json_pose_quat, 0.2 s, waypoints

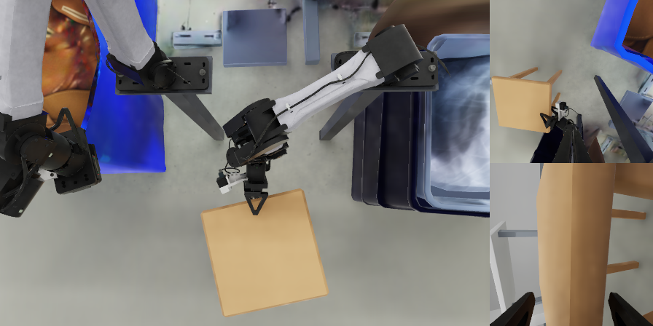R -290 49 -321, -93 5 -36, 37 11 -92, 73. L -208 342 83, -12 9 -99, 94 33 -8, 2. Camera -248 -2 711, 8 8 -99, 1 -100 -8
{"right": {"position": [-0.290, 0.049, -0.321], "rotation": [0.435, -0.562, -0.605, 0.359], "gripper": 0.073}, "left": {"position": [-0.208, 0.342, 0.083], "rotation": [0.074, -0.579, -0.812, -0.003], "gripper": 0.002}}

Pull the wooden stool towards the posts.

{"right": {"position": [-0.286, 0.046, -0.330], "rotation": [0.437, -0.581, -0.587, 0.355], "gripper": 0.031}}
